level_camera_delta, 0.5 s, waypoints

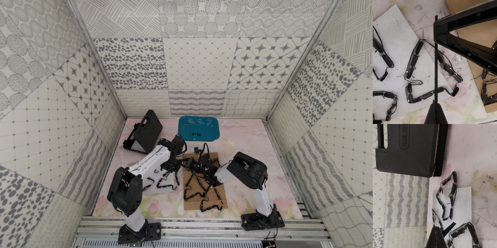R -47 835 417, -89 21 41, 25 97 6, 0. L -89 811 352, -2 100 1, 91 2 -42, 2. Camera 915, -1 76 65, 100 1 0

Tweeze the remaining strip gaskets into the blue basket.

R498496499501500502500 L505505501498501498498
